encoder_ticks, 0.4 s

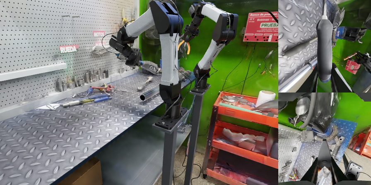R joints -42 56 78 -74 -3 31, 177 -376 292, 50 -37 -78, -85 -39 -36, 29. L joints -12 95 72 -48 55 -23, 311 22 173, 1 -84 -55, 3 -55 84, 28. Camera -231 826 352, 53 -77 -36, -83 -56 0
1573,2691,2941,1211,2011,2401,29,1912,3133,2867,1500,2673,1781,28

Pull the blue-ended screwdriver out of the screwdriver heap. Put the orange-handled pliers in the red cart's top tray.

1272,2711,2838,1170,1945,2399,12,1911,3130,2864,1500,2681,1784,12
